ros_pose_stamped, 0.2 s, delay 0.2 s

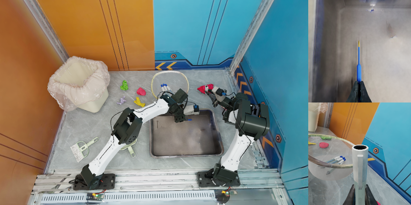R 445 -309 150, 70 71 -1, 66 -64 39, 14. L 331 -188 28, -4 -56 -83, -100 2 4, 5. Camera -120 -8 912, 55 1 -84, -2 -100 -2
right_pose: {position: {x: 0.4449, y: -0.3087, z: 0.1496}, orientation: {x: -0.589, y: -0.399, z: -0.689, w: 0.137}}
right_gripper: {position: 0.0141}
left_pose: {position: {x: 0.3311, y: -0.1879, z: 0.0279}, orientation: {x: 0.674, y: -0.679, z: 0.191, w: 0.220}}
left_gripper: {position: 0.0049}

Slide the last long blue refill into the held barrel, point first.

right_gripper: {position: 0.0000}
left_pose: {position: {x: 0.3238, y: -0.1652, z: 0.0985}, orientation: {x: 0.770, y: -0.567, z: 0.157, w: 0.248}}
left_gripper: {position: 0.0000}
